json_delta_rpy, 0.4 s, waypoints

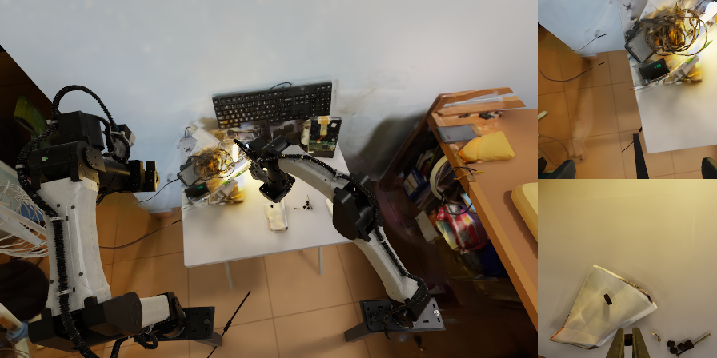R 355 11 50, 0 -1 -100, 72 -70 1, 7. L 275 355 301, 47 -1 -88, 1 -100 2, 94. Camera -106 37 848, 56 0 -83, -3 -100 -2

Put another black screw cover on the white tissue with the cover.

{"right": {"position": {"x": -4.0, "y": 3.9, "z": -9.9}, "rotation": {"roll": 0.2, "pitch": 0.0, "yaw": -3.5}, "grip": 0.04}, "left": {"position": {"x": -0.1, "y": 0.0, "z": 0.1}}}
